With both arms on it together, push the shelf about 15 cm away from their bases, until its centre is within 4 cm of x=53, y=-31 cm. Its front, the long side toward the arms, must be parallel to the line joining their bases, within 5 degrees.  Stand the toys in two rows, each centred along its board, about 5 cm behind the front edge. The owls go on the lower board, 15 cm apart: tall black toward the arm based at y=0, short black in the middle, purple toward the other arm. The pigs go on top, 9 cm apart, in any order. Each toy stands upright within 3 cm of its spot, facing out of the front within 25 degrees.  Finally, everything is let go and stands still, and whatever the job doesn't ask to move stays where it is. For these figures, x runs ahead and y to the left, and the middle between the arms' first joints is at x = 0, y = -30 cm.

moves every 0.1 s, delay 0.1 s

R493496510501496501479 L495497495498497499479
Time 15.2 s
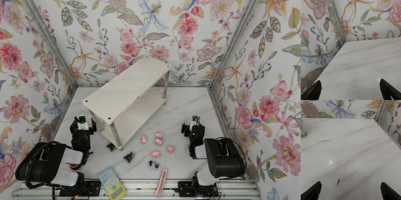C550 R572705368515539591599493487092 L404687364466510594592523531093

R485492519502492501479 L490493490496495499479
R477487530504487502489 L488489486496493498489
R471481538506484503500 L487491484495492498500
R472481534506484503500 L487500485492492498500
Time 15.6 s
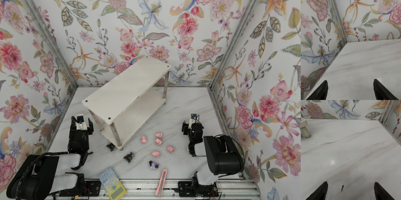C550 R569703374507538592600495494072 L403683360464511593592522533073

R469481533507483502500 L489503484491492498500
R467482533507482502500 L490501483492492498500
R469483532506483502500 L491499484493493499500
R468478533508482503500 L493499483493493499500
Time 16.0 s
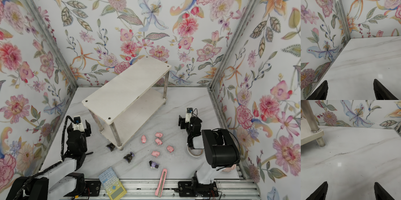C550 R561700384492534594600498509072 L400682355460517590590522536073

R467475534508481503500 L496499482493494499500
R469479530507483503500 L498499483495494499500
R467480530507482503500 L498498482495495499500
R465481529507481503500 L499498482495495499500
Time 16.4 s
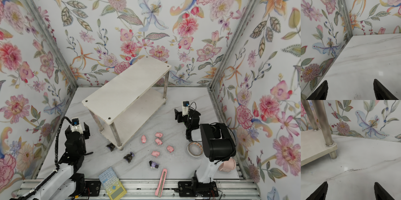C550 R553695394477527593597500524072 L401681350458520589590523537073

R468483526506483502500 L499497483496495499500
R467481526507482502500 L501496482497496500500
R465480526508481502500 L502497480497496500500
R472485520506485502500 L500498484497496500500
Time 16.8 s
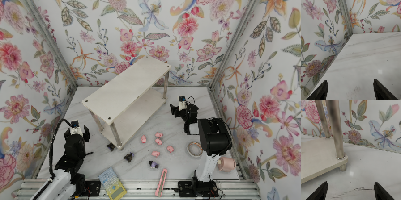C550 R545690403462521590592500539072 L403680345459522588590522536073

R474486517505485502500 L501498483497496500500
R475486516505485502500 L503499481497497500500
R480488514505489501500 L508499480498499500500
R486492508503492501500 L509501480497499499500
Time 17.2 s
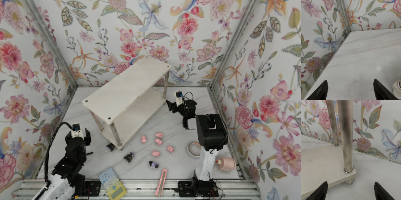C550 R539687409451516586587500550072 L407680341462524589592522533073

R491496501501495500500 L508507482495499500500
R493496501501497500500 L509511483494499500500
R494496502 L513513486495499499500
R495495502 L517514490495499498500
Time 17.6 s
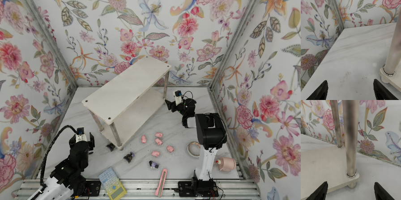C550 R538687408449516584585501552072 L414684337469531590594523524073

R496495503 L522502497500498494500
R498496502 L524489503505497491500
L517481505508495491500
L513474507513494490500
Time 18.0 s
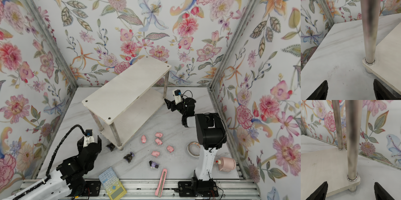C550 R537686409447514584585500553072 L425687336476536590596520517073

L509472508515494490500
L509471508515495491500
L508472507514496493500
L506473506513496494500
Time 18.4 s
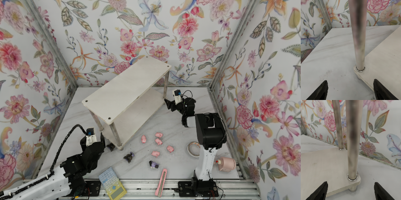C550 R537686409447515584585500553072 L429682338478529593598511519073

L504475505512496495500
L502477504511496496500
L501479503510497497500
L500482502509497498500
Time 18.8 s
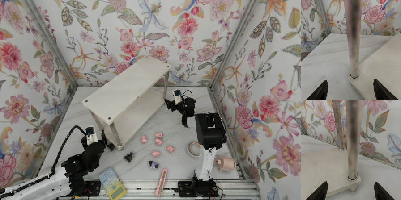C550 R537686409447515584585500553072 L432677340480522596598502520073

L500484501508497499500
L499487501507497500500
L497492500505497501500
L495497499503497502500
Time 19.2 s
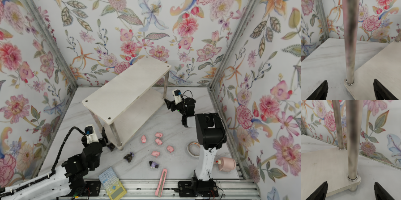C550 R537686409447515584585500553072 L433673340481516597598497519073

L494500499502497503500
L494501498501497503500
L494500498501497502500
L495500499500497502500
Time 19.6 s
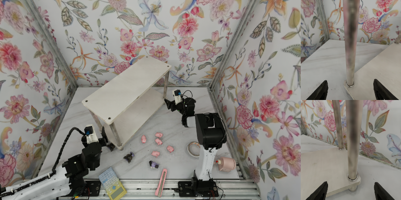C550 R537686409447515584585500553072 L433672340480514597598498521073

L497500499
hold
hold
hold
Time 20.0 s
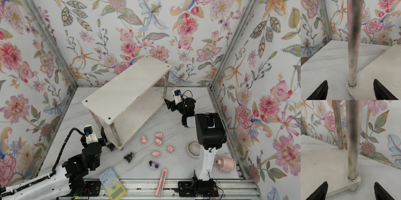C550 R537686409447515584585500553072 L432672340478514597597499522073

hold
hold
hold
hold
hold
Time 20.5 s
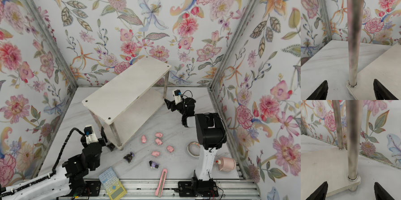C550 R537686409447515584585500553072 L432673340478514596597500523073

hold
hold
hold
R494497513 L501497514
R490494522 L501495525
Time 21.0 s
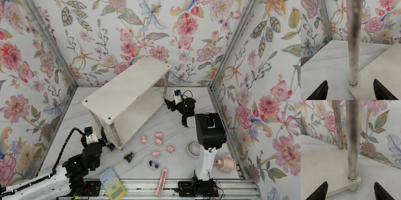C550 R537686409447515584585500553072 L432673340478515596597501522073

R490493524 L502494527
R491496522 L505490526503504497500
R493501518 L507485524505505495500
R493504518499501500500 L505485523506504495500
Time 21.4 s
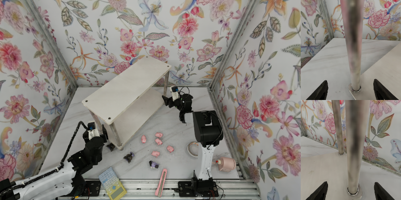C550 R533684417446514583584499555072 L430677348474519595597506525073

R493503515 L505485521506504495500
R496500511 L506484516506505495500
R498498509 L506484514506504496500
R498498509 L505484513506504496500
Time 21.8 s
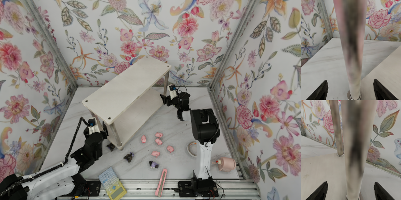C550 R530686420446515583583499555072 L430677352475519595597505524073

R497498510 L504484513506503496500
R496499510 L503486513505503496500
R496499510 L503485514506503496500
R498498509 L504485512505503497500
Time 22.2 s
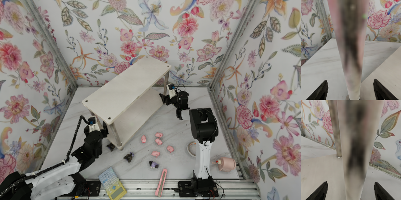C550 R529686422446515583583499555072 L429678355476519595597504524073

R500498506500501501495 L504485509506503497495
R501498504500501501495 L505484506506503497495
R501497503500501501490 L504484505506502497490
R502497503500501501490 L503486505505502497490
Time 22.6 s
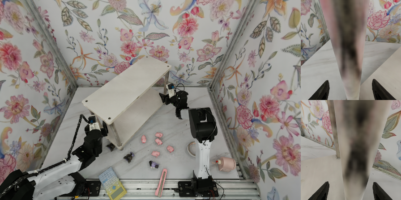C550 R528687423446515583583499555065 L429677356477518595597504523065

R502497503500501501490 L503486505505502497490
R502497503500501501490 L503488504504501497490
R501498502500501501490 L502491503503501498490
R501500501500501500490 L501495501502501499490
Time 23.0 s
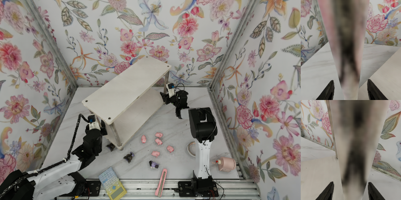C550 R528686424446514583584499555049 L430674357478516596598501522049

R501500500500500500490 L500498500501500500490
R501500500500500500490 L500500499500500500490
R500500500500500500490 L499501499500500500490
R500500500500500500490 L499501499499500500490
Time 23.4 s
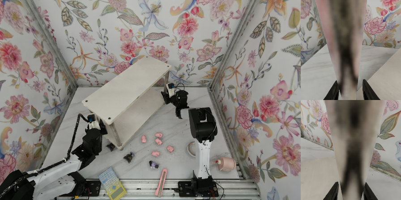C550 R528686424446514583584500554034 L430674357479515597598500522035

R500500500500500500490 L499501499499500500490
R500500500500500500490 L499502499499499500490
R500500500500500500490 L501502500499500500490
R500500500500500500490 L502502500499501500490
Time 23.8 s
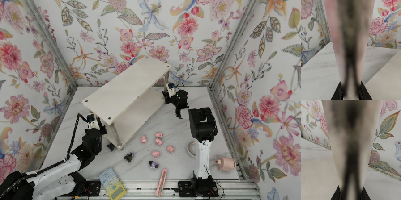C550 R529686424447514584584499554023 L430673357478515596597500523024

R500500500500500500495 L501502500499500500495
R500500500500500500495 L501502500499500500495
R500500500500500500495 L501502500499500500495
R500500500500500500505 L501502500499500500505
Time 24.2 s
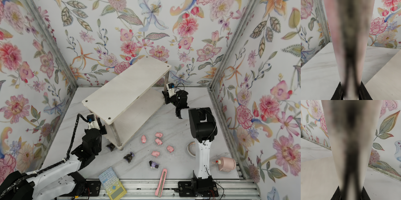C550 R529686424447514584584499554023 L430673357478515596597500523024

L501502500
L501502500
L501502500
L501502500
hold
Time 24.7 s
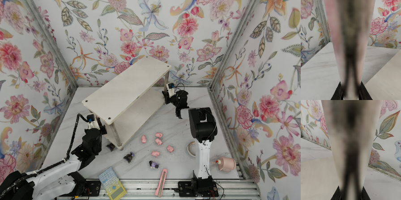C550 R529686424447514584584499554023 L430673357477515596597500523024

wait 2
R502499500 L504499502501502500500
R503498500 L507497503502504499500
R506498500501501500500 L510495506503506499500
R508497499501502500500 L512492508504507498500
R512497498501503500500 L516491511504509498500
R516497497502504500500 L520491513504511498500
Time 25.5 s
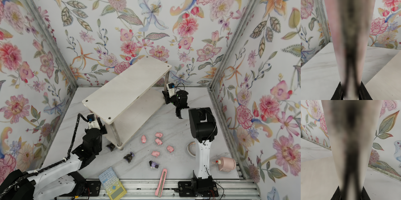C550 R530686424448514584585499553023 L430673358477514596597500523024

R521496496502506500500 L524490515504513498500
R525496494502507500500 L527490517504515498500
R527496493501507500500 L529491518503518498500
R529496491500508500500 L531494519502519499500
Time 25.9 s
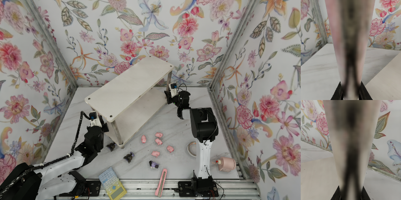C550 R535686424451512586587499549023 L432673362480514597598500520024

R530495491500509499500 L532494520502521499500
R532495490500510499500 L534495521502522499500
R533495489500512499500 L535495521502523500500
R533495489500512499500 L535496521501524500500
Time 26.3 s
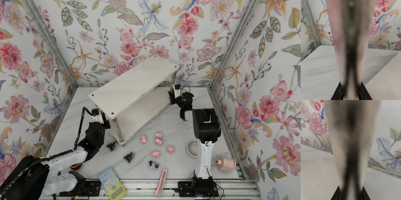C550 R542686423458513590590499543023 L435673368488514598599499512024

R532495488501513500500 L535497521501525500500
R532494488501514500500 L534498521501525500500
R531494487501515500500 L533499521501526501500
R530494487500516500500 L532499521500526501500
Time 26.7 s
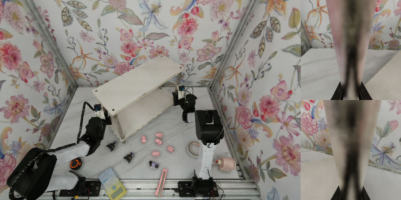C550 R549686420467513594594499533023 L438673376498514599600499502024

R529494486500516500500 L530501520500526501500
R528494485500517500500 L529502520499526501500
R526494483501517500500 L527503520499526501500
R525495483501518500500 L525504519499525501500
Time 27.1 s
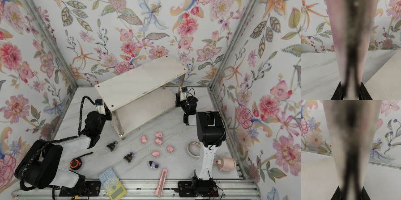C550 R555686417478513597597499522023 L439673384510515598599499490024

R522495482501518500500 L522505519499524501500
R521495481501519500500 L518507518498523501500
R519495480500519499500 L515508519498522501500
R517496479500519499500 L512509518497521501500
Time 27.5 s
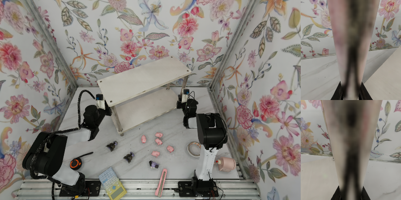C550 R558686413490513599600499510023 L440673393524515596597498476024

R515496479500519499500 L510510518497520501500
R513496478500518499500 L507511518497519501500
R511497477500518499500 L505512518496518501500
R509497476500517499500 L504513518496517501500
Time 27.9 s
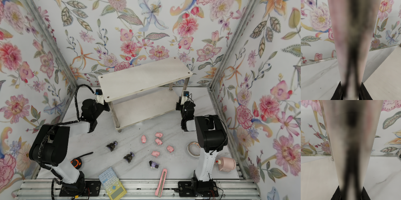C550 R559686408503514599600499497023 L440673401536515592593498464024

R507498477500516499500 L503513518496516501500
R505498477500515499500 L502514518495514501500
R503498477500514499500 L501514518495513500500
R501498476499513499500 L500515517495512500500
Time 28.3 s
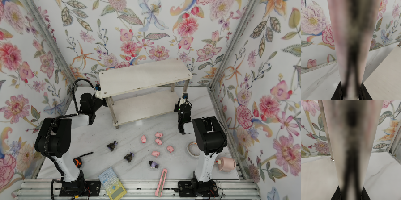C550 R558686404515514598599499485023 L439674409546516587588498453024

R499499477499512498500 L499515517495511500500
R497499477499511498500 L499515518495510500500
R496499479499510498500 L498515518495509500500
R495499479499509498500 L498515518495508500500
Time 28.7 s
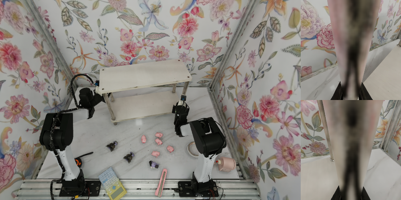C550 R557686400526514596597499474023 L439674417555515582583498445024

R494499480499507498500 L498515517495506500500
R494499480498506498500 L498515516495505500500
R493499482498505498500 L498514516495504500500
R492499483498504498500 L497514516496503500500
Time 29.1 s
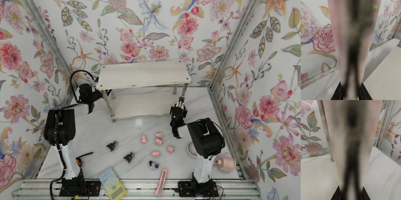C550 R556686396533513593594499467023 L439674423561515578579498438024

R492498485498502498500 L496513516496502500500
R491498486 L496512515496501500500
R493498488 L495512511496500500500
R492498489499499498500 L495512510497499500500
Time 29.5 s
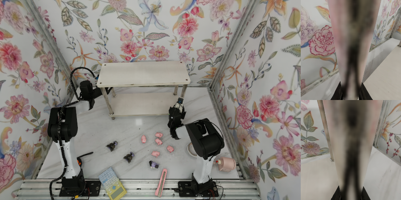C550 R555686394538514592593499462023 L440674427565515575576498435024

R491498489499498498500 L494511509
R491497490499498498500 L494510509498499500500
R490497490499497498500 L494509510
R489497491499496498500 L494508511
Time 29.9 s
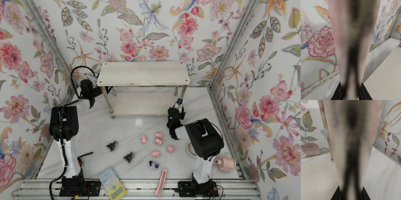C550 R554686394539513591592499460023 L440674429566515573574498433024

R489497492499496498500 L493508509499497500500
R489497492499495498500 L492508508499496500500
R489497493499495498500 L492507507499496500500
R489497493499495498500 L492507507499496500500
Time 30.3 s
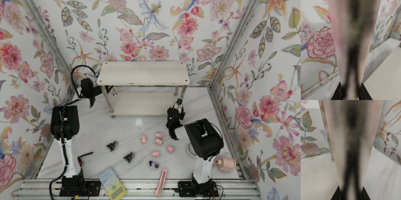C550 R554686393540513591592499460023 L441674430567515573574498432024

R489497493499494498500 L492507506499496500500
R489497493499494498500 L492507506499496500500
R490497494499495498500 L491507505499496500500
R491497498499495498500 L492507505499496500500
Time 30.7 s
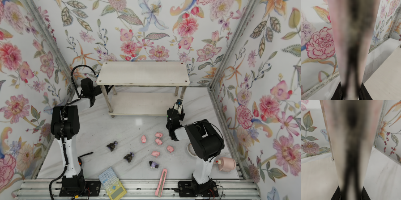C550 R553686391539514591592499461023 L441674431567514572573498432024

R493497501499496498500 L493507504499496500500
R493497502499496498500 L495507503498496500500
R494497502499496498500 L495507503498496500500
R494497502500497498500 L495507503498496501500
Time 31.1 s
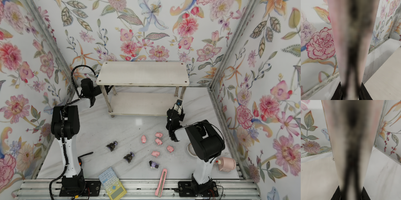C550 R553686391539514591592499461023 L441674431567514573574498432024

R494497502500497498500 L495507503498496501500
R495497502500497498500 L495507503498497501500
R495497502500497498500 L496507502498497501500
R496497502500498498500 L496507502498497500500
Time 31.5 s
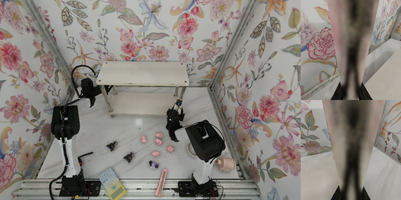C550 R553686391538514591592498462023 L440674431567514573574498433024

R496497502 L497507502
R497497501 L497506501
R498498501 L498507501
R499498501 L498506500
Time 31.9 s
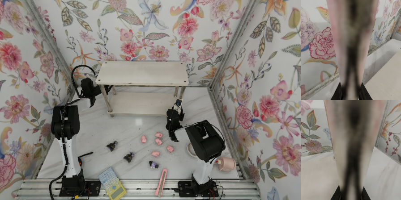C550 R552686391537514592593498463023 L440674432565514575575498434024

R499498501 L499506499
R500498501 L499506499
R500498501 L500506499
R501498501 L500506498
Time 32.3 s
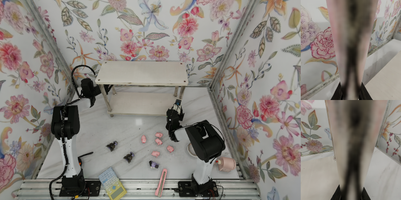C550 R551686391536514592593497464023 L439674432564514575576498435024

R501498501 L500506498
R501498501 L500506498
R501498501500500500540 L500506498498501500540
R501498501500500500540 L501506498498501500540
R507499500502504505531 L503500496500503500531
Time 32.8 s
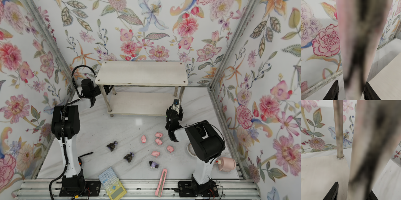C550 R546685392529514595595490472062 L438680433561519577579494439063

R519503498503509508508 L506482495506506500508
R520504498503510508500 L507470496509506500500
R517505497503509508500 L506470497509506500500
R516505497502508508500 L505471498509505500500
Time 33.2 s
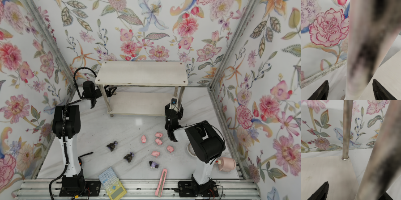C550 R547684392529514595595490472069 L438683432562521575578492438070

R513505497502507507500 L504472499509503500500
R505503491501504506500 L497472494508502501500
R497500484501502504500 L490473488506501501500
R491497475 L480478478503500501500
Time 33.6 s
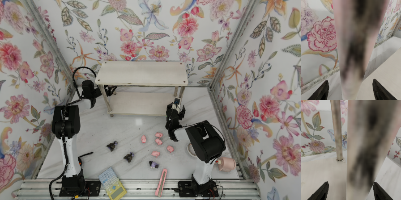C550 R550684391535513593594496465069 L438676431565516574576496435070

R487492469 L473488470
R489493476 L481501477
R495498481495498499500 L481513478494501503495
R498503484490496497500 L480522476491501504495
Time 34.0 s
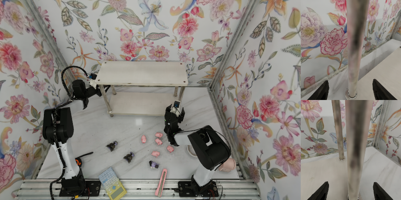C550 R547679384534511593594500466069 L429669424564514576577499436069

R498505483487493496500 L475530470486501505500
R498508485485491496500 L473533464483500505500
R497514488483488495500 L475534461482501506500
R497520489481487495500 L480538458480502505500
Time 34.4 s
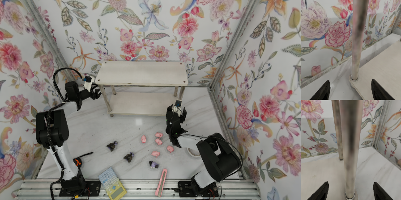C550 R547675380530516594595497470069 L420672416562523575577499436066

R498522492484489495500 L490535467483502503500
R498521491484489496500 L495537463482502503500
R497520489483488496500 L498538457480502503500
R498517487483487497500 L497537450478502503500
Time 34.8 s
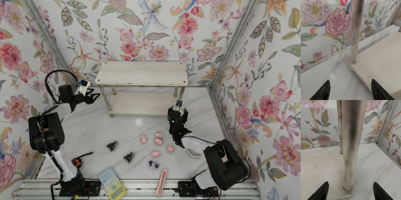C550 R549677379524526594597492478069 L416676407561534571577496436066

R497513489486489497500 L497530461482502502500
R496513489486489497500 L504531459482502503500
R496514487485488497500 L511536455480502504500
R498510486484487497500 L514539446477501506500
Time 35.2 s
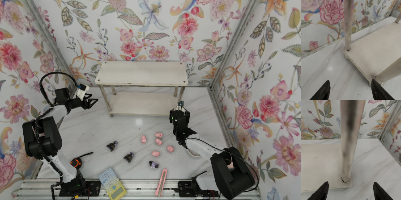C550 R550679375517535592598490485069 L415679396560543567576493436066

R497506489488489498500 L510532458480500505500
R496505487487488498500 L512532459480500507500
R496506484485487498500 L516536456478501508500
R498505481484486498500 L520540450476501509500
